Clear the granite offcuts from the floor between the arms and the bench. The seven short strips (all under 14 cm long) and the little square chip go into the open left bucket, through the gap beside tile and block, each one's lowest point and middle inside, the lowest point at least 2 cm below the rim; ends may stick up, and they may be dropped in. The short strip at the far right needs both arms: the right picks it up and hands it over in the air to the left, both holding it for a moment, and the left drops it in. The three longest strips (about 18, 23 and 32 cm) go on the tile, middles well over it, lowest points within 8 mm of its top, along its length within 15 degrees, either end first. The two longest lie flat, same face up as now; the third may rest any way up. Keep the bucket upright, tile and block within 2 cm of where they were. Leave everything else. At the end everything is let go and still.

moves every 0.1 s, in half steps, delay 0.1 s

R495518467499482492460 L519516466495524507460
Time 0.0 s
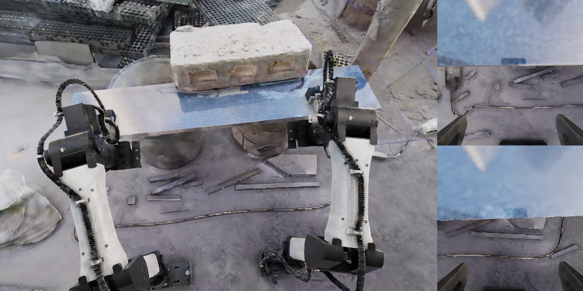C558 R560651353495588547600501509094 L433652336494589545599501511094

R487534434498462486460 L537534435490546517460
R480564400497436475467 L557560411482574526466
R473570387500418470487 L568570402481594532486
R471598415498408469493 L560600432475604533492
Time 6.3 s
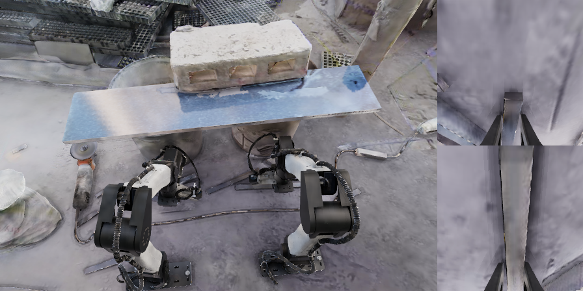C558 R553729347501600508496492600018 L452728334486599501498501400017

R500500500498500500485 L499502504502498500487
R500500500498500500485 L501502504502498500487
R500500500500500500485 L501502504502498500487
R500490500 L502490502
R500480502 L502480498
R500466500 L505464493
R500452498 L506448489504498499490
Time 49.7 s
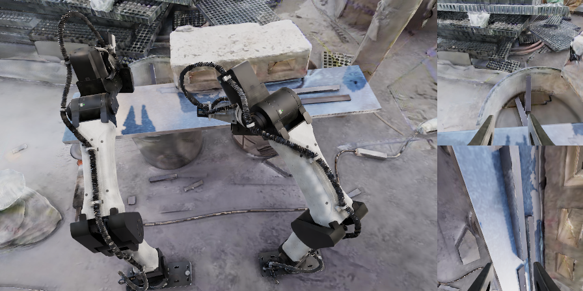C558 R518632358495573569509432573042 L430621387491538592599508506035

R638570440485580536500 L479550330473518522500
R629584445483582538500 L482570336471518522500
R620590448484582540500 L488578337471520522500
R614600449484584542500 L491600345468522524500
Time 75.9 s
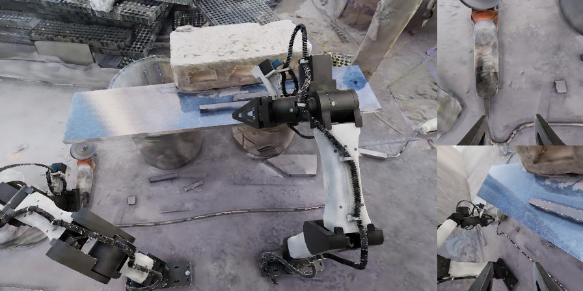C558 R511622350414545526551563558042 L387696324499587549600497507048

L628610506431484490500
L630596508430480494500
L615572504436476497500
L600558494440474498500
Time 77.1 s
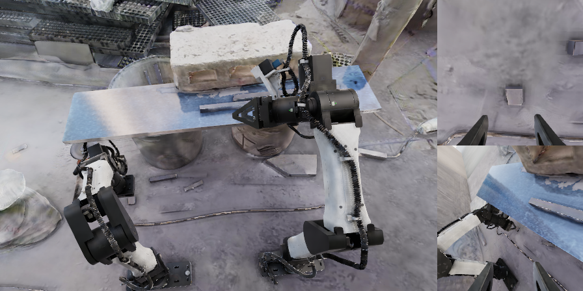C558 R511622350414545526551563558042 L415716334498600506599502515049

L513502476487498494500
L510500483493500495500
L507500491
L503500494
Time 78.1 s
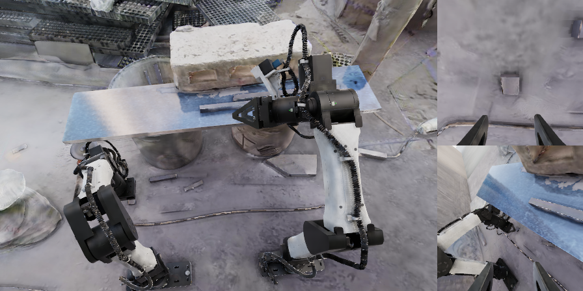C558 R511622350414545526551563558042 L417717330501600498599499517049

L495558520
L498546516
L498536514506498503500
L500530512506498503500
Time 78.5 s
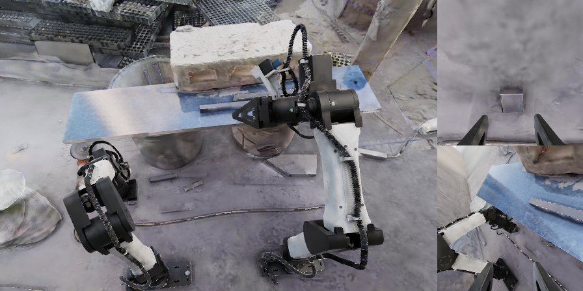C558 R511622350414545526551563558042 L416724331502600497599499517049

L501528510
L501528506
L501528506
L503524505
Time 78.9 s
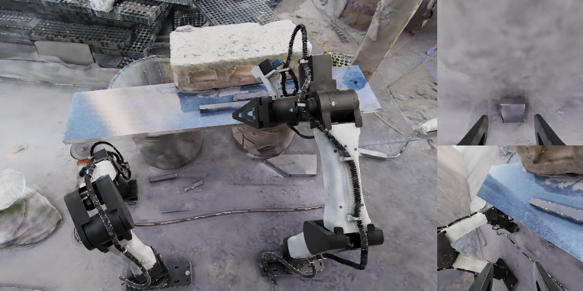C558 R511622350415545526551563558042 L416726332501600498599499517049

L503520505
L503516505
L504516503
L504516503
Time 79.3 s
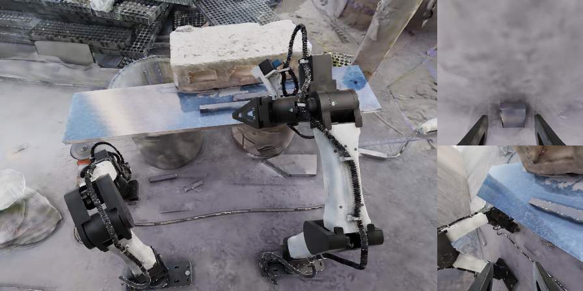C558 R511622350415545526551563558042 L416727332501600498598499517049

L504514501
L504512503
L499506504
L500504502
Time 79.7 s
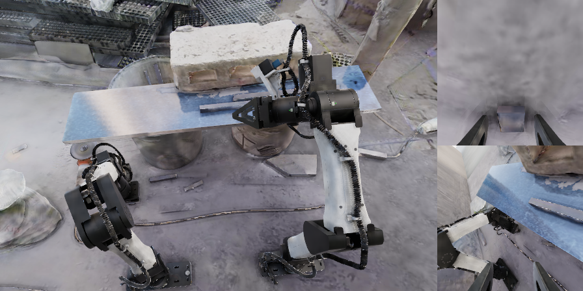C558 R511622350415545526551563558042 L416729332501600498598500518049

L500504500
L500504500
L500504500
L500504500
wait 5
L500504500500502500460
L500504500500502500460
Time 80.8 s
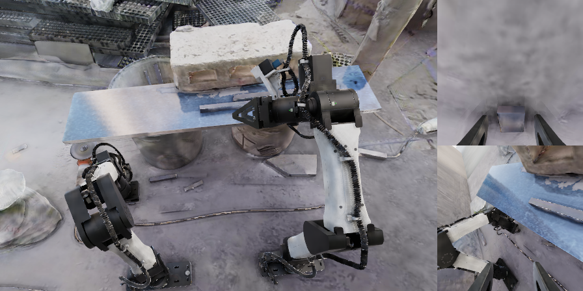C558 R511622350415545526551563558042 L416729332501600499598500518039

L500504498500502500470
L503504496498500500479
L503504496498500500479
L503504496498500498479
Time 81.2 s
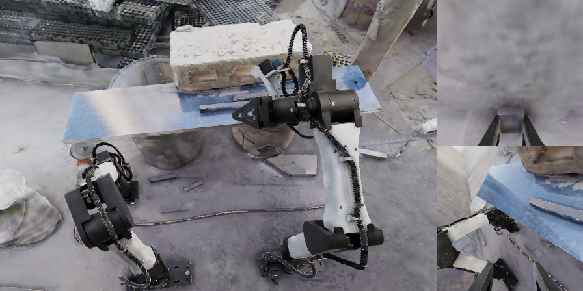C558 R511622350415545526551563558042 L416729333500600499598500518022

L502492498
L502482498
L501466496
L501450494502502500490
L503432476508500501490
L506414460518500502490
L514390445528502504490
L524380431530502500490
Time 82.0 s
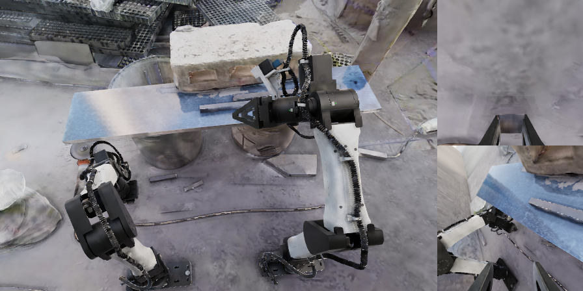C558 R511622350415545526551563558042 L417722331497600505598502518022

L533360434536506499490
L545346440540508500490
L553334451544510500490
L558328462544510500490
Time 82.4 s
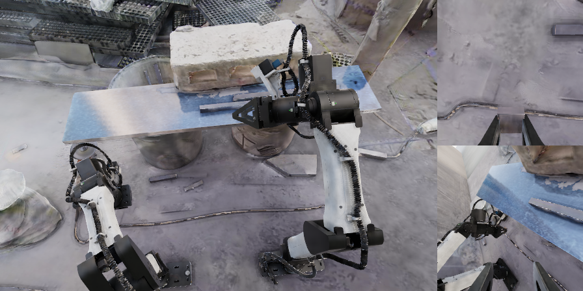C558 R511622350415545526551563558042 L419701322491596526598503520022

L552318487544510500490
L550314507546510500490
L545318522542510500490
L546322533542510500490
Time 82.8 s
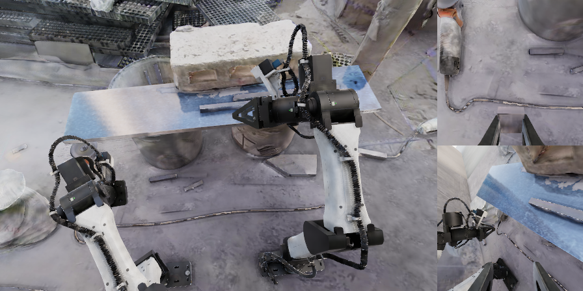C558 R511622350415545526551563558042 L423675322488587547598504518022

L546324549542508500490
L540330558541506498490
L534340575539504495490
L526346586539502497490
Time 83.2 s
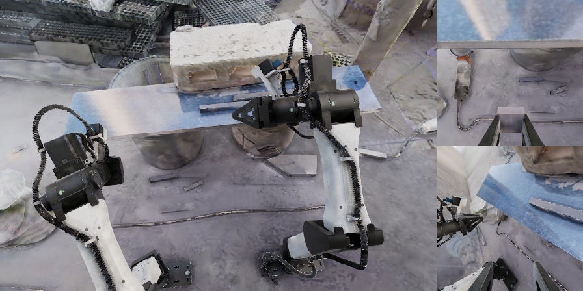C558 R511622350415545526551563558042 L428649332489575565599504513022

L522364606538502499490
L514376619538500501490
L505396638540496504490
L499404653542494506490
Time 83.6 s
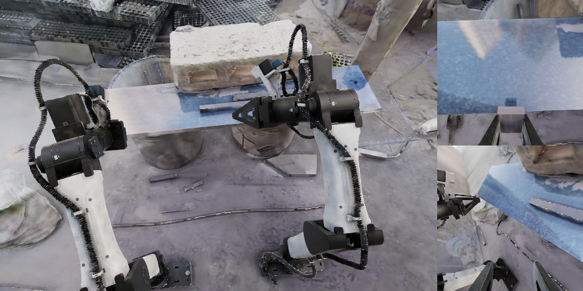C558 R511622350415545526551563558042 L433634351495567574600499508022

L498418661542492506490
L495422667544492506490
L497430667546492506490
L497436667547492509490
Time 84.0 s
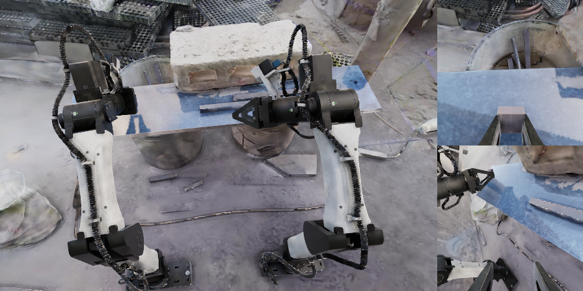C558 R511622350415545526551563558042 L435633377496561579600498507022

L497442663547492509490
L498444659548492507490
L496442633546492506490
L495440606544492506490
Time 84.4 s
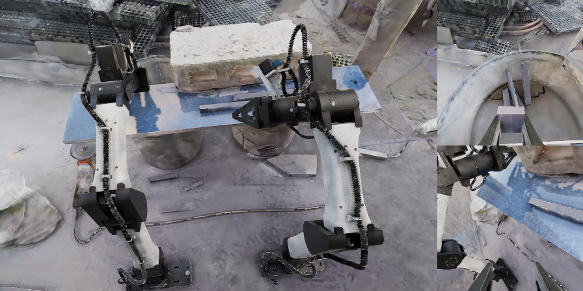C558 R511622350415545526551563558042 L437638404495554584600499507022

L491428561538492505490
L490414531534494505490
L488408511532494504490
L489412505528494504490
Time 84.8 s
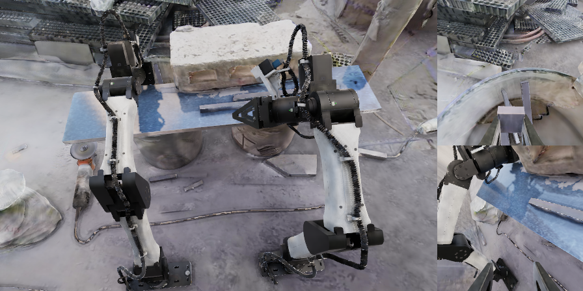C558 R511622350415545526551563558042 L437640414493549587600499508022

L490424503524496503490
L490426501522496503490
L492438501520496503490
L494460501514496502490
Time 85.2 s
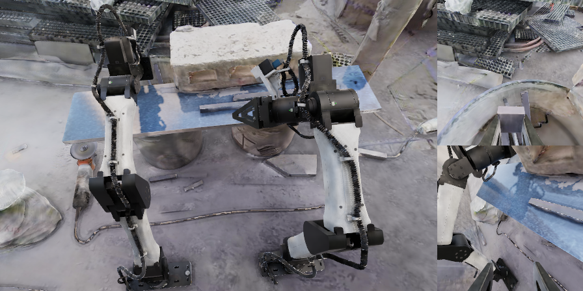C558 R511622350415545526551563558042 L437634414492542590600499509022

L494482497506498501490
L497490495
L499494494
L501494494
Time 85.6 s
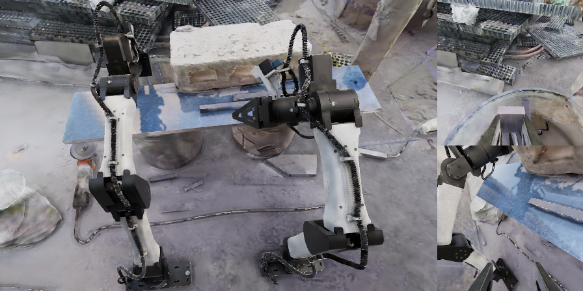C558 R511622350415545526551563558042 L436631415491538592599500510022

L501494494
L501494494
L501494494
L501494496
L501494496
L501494496
L503494496
L503494496
L503496496
L501494496
L501496496500500500520
L501498496500500500520
L500500498500500500517
hold
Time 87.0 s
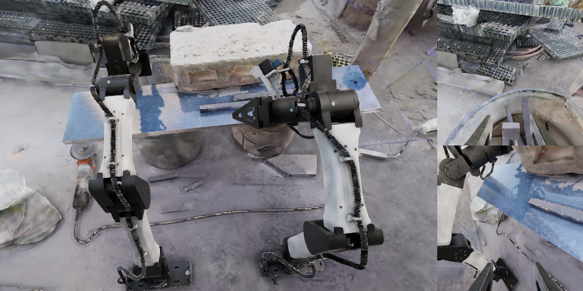C558 R511622350415545526551563558042 L436630415490538592599500510040

L500506502
L500508502
L515504464491506505500
L531498426484510510500
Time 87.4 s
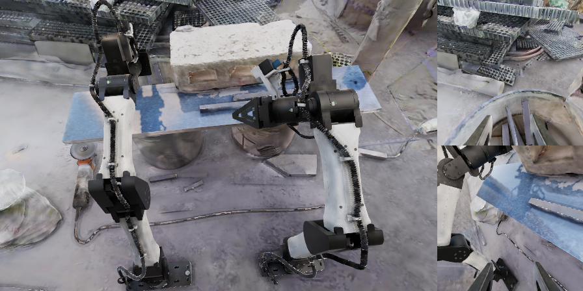C558 R511622350415545526551563558042 L436629414490537592599500510040

L547494377477516517500
L563492349473520522500
L569508338468524524500
L565530339464524527500
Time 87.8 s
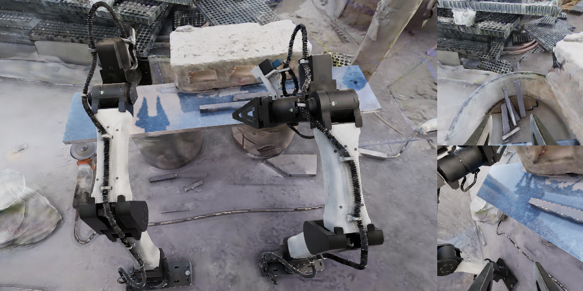C558 R511622350415545526551563558042 L443622395494541591600505504040

L556558344460522529500
L552574348455522530500
L549586349455524532500
L546590347457524534500
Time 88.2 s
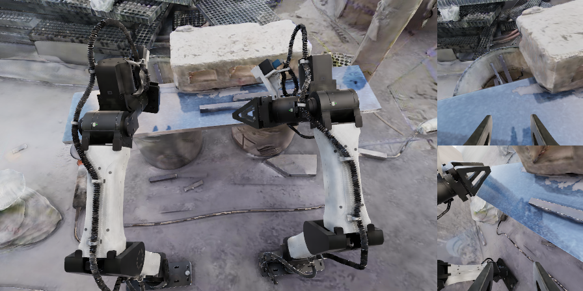C558 R511622350415545526551563558042 L454620369501549587598516490040

L543612352455526536500
L540628360452528540500
L534656386450528541500
L531676409447528545500
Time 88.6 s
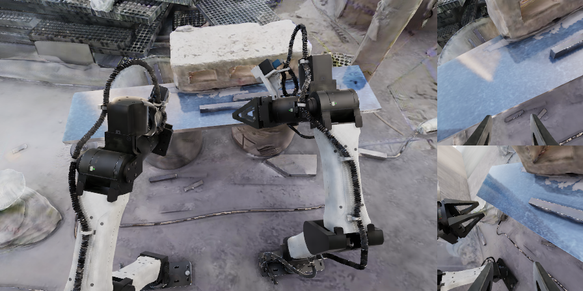C558 R511622350415545526551563558042 L464631345507561579593526472040

L525692437447528547500
L524694455451528548500
L522692473453526546500
L522684485460528543500
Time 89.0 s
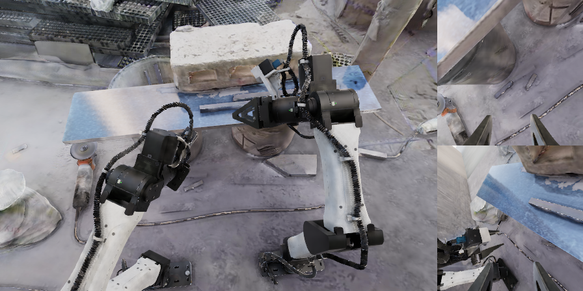C558 R511622350415545526551563558042 L470658333505580560580532450040

L524674503464528539500
L526678516466530540500
L526680528464532537500
L524680534464534537500
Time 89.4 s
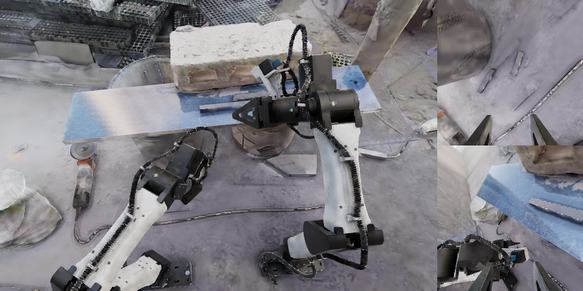C558 R511622350415545526551563558042 L474685331497591542567533433040

L517668549463536535500
L512662556461540533500
L499620564462540525500
L490576571465538519500
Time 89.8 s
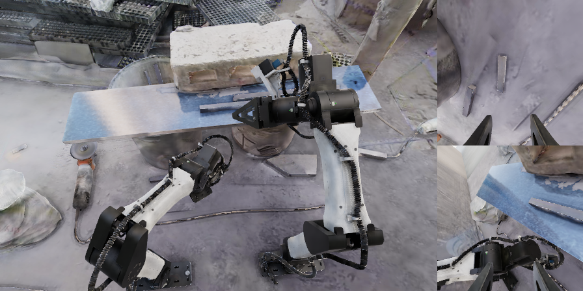C558 R511622350415545526551563558042 L478710339487596525549528417040

L492530555477528509500
L497516522483522506500
L494524483481516505500
L492532471477512505500
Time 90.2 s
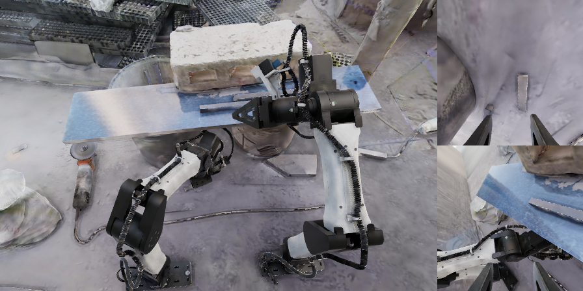C558 R511622350415545526551563558042 L478713351485596523539527412040

L492532471479508505500
L492532471479506505500
L490528472481504503500
L489522474483502504500
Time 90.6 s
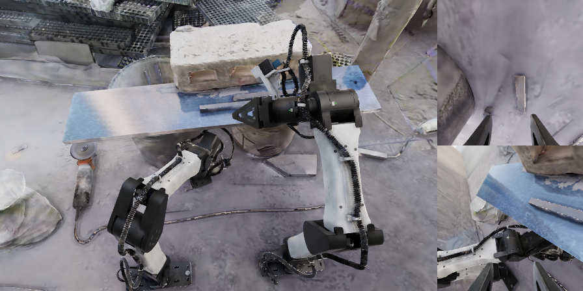C558 R511622350415545526551563558042 L478714350485597521536525410040

L491514481488500502500
L492508485492500503500
L495506491
L497502495
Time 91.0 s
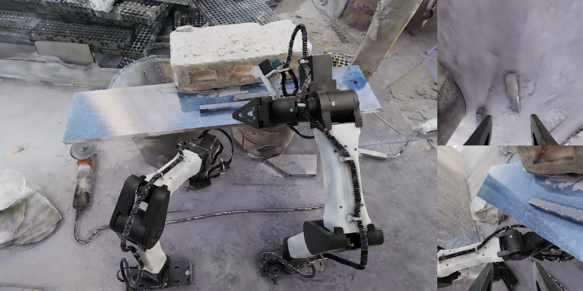C558 R511622350415545526551563558042 L477716348484598516535520408040

hold
hold
hold
L494528503492492499500
L487556506482486498500
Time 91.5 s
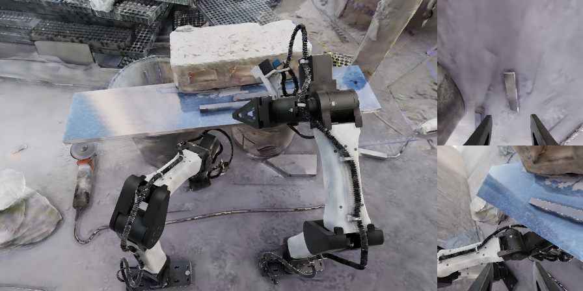C558 R511622350415545526551563558042 L477717347484598514535519408040

L487562506480484497500
L496548514484484496500
L509518521495488493500
L513506524499488492500
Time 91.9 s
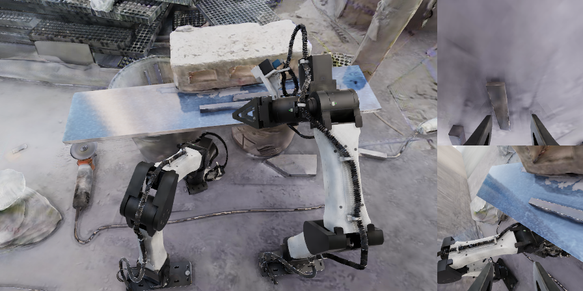C558 R511622350415545526551563558042 L473728345482598499540507409040

L510504518499488494500
L506510513497488495500
L506508513498490498500
L506508513500492498500
